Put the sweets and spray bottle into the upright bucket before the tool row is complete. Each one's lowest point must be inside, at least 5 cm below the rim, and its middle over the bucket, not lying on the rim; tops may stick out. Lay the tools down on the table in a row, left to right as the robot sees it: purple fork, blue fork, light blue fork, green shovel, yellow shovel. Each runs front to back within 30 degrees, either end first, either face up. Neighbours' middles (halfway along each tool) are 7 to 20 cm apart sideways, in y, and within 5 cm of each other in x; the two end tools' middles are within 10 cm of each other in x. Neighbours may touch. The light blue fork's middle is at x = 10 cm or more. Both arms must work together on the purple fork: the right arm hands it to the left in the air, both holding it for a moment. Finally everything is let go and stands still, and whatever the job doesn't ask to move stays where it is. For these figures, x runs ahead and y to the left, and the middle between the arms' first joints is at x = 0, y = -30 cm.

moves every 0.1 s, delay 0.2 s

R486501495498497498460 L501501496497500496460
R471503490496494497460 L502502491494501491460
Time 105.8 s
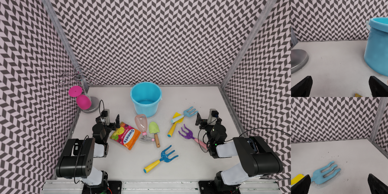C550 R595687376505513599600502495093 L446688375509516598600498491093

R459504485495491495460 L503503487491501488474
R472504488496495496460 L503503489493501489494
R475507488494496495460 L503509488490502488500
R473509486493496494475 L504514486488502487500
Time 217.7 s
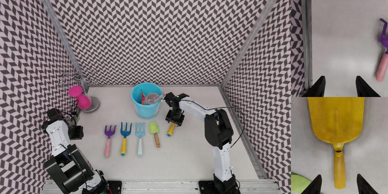C550 R547711369501600498589499455058 L404689338498597524600500510051

R500515500
R500515499
R499515500
R500515500
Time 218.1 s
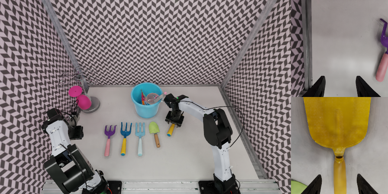C550 R547714370500600498589499455058 L404689338498597524600500510051

R500513500
R500510499
R500507499
R500506499
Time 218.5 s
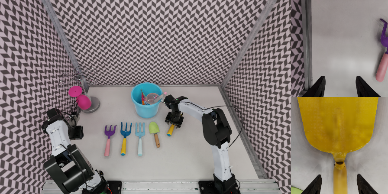C550 R547716370500600499589499455058 L404689338498597524600500510051

R500506498
R500505498
R500503499
hold
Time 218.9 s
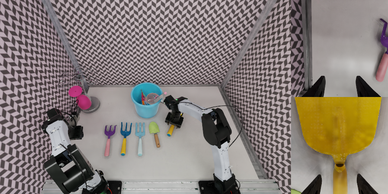C550 R547718370500600499590499456058 L404689338498597524600500510051

hold
hold
hold
R500500499500501500460
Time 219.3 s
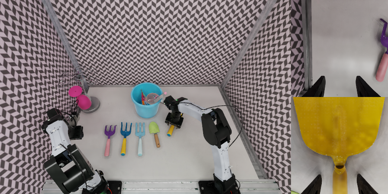C550 R547718370500600499590499456058 L404689338498597524600500510051

R500500499500501500460
R500500500500501500461
R499499500500501500478
R499499500500501500479
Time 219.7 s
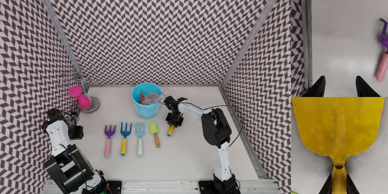C550 R547718370500600499590499456022 L404689338498597524600500510051

R500499500500501500479
hold
R499477500
R499454500
R496445489500493500490
R493444478501486501490
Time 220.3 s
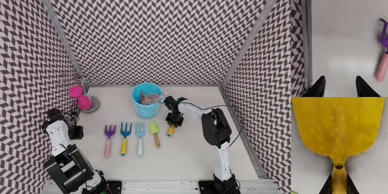C550 R547717369501600498590498456022 L404689338498597524600500510051

R493458463500480500490
R489468456501475501490
R487481454501473501490
R487488456501472501490
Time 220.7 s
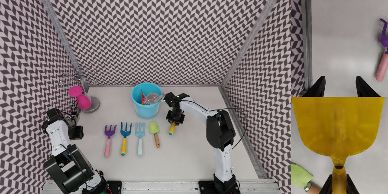C550 R546706365501600498594499467022 L404689338498597524600500510051

R488500470503478502490
R488508482504483503490
R490511492505488504490
R490509497505491504490
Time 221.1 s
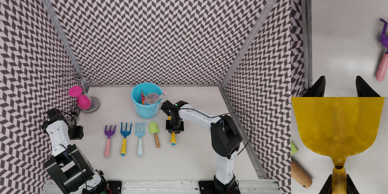C550 R544707350504600494600496491022 L404689338498597524600500510051

R489505501506494505490
R489502503506496504490
R490501504505498504490
R491500504504498503490
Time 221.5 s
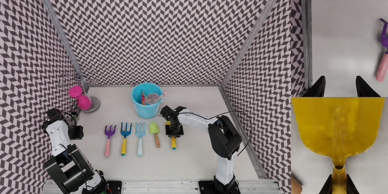C550 R544714347503600495600497499022 L404689338498597524600500510051

R492501503503498503490
R493503501503498502490
R494505500
R495505499
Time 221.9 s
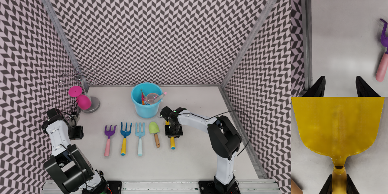C550 R543716349501600498600499499022 L404689338498597524600500510051

R494502500
R494500500
R494498500
R495498499
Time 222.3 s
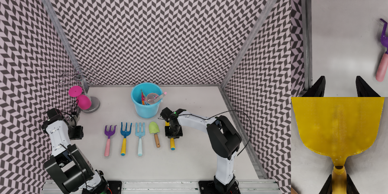C550 R543718349501600498600499499022 L404689338498597524600500510051

R495498499
R495498499
R495498498
R495497498
R495497499
R496497499
R495497499
R495497498
R496497499
R496497499
R495497498
R495497498
R495497498
R495498498
R496497499
R496498499
R497498500
R497497500
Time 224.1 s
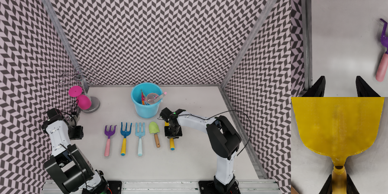C550 R542718348500600498600500500022 L404689338498597524600500510051

R497497500
R497498500
R497498500
R497497500500500500530
R497497500500500500530
R497497500501500500525
R497497500
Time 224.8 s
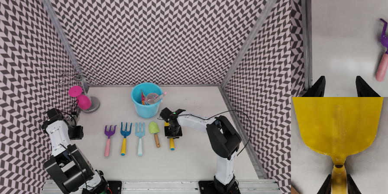C550 R542718348501600498600499500038 L404689338498597524600500510051

R497497500
R497497500
R497475500
R498454500
R515443502505502500500
R532439502510503501500
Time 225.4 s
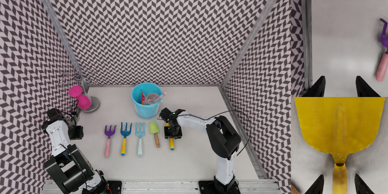C550 R541715348501600497600499501051 L404689338498597524600500510051

R547449498512504500500
R552462498512505498500
R547474499510504497500
R532484500507502497500
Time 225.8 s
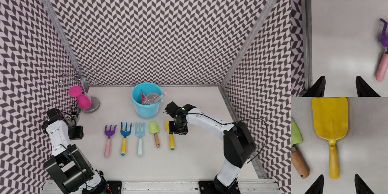C550 R548700349498600508600502498051 L404689338498597524600500510051

R527485502507501498500
R524486502507501499500
R524485502508501499500
R520485504508502500500
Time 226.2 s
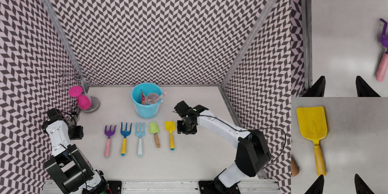C550 R558696348501599514600500495051 L404689338498597524600500510051

R516486504507501500500
R514489504506501500500
R514490503506501500500
R513490503506501500500
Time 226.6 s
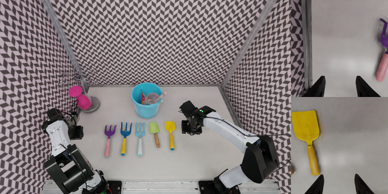C550 R564693348502598518600499494051 L404689338498597524600500510051

R512489504506501500500
R511489505506501500500
R509491504505501501500
R507492504505501501500
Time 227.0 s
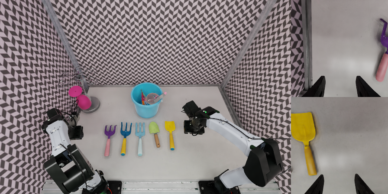C550 R567692348503598520600499493051 L404689338498597524600500510051

R505493504504501501500
R503493504504501501500
R503493504504501501500
R503493504504501501500
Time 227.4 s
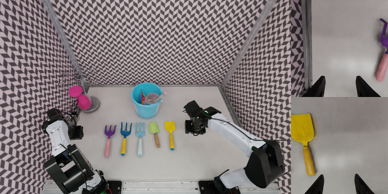C550 R568691348503598521600499493051 L404689338498597524600500510051

R503493504504501501500
R503493504504501501500
R503494504504501501500
R502496503
R501499501
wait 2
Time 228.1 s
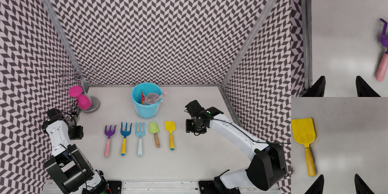C550 R568690349502597524600500492051 L404689338498597524600500510051

hold
hold
hold
hold
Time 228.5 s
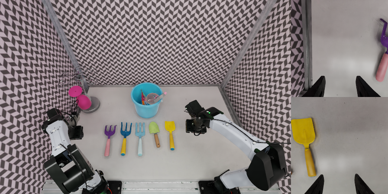C550 R568690349502597524600500492051 L404689338498597524600500510051

hold
hold
hold
hold
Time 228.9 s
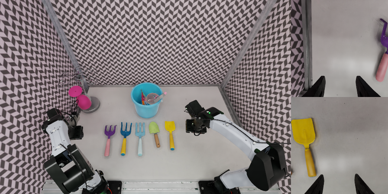C550 R568690349502597524600500492051 L404689338498597524600500510051

hold
hold
hold
hold
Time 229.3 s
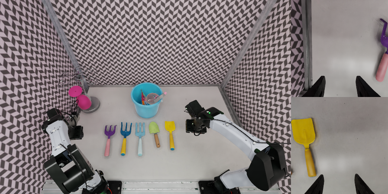C550 R568690349502597524600500492051 L404689338498597524600500510051

done
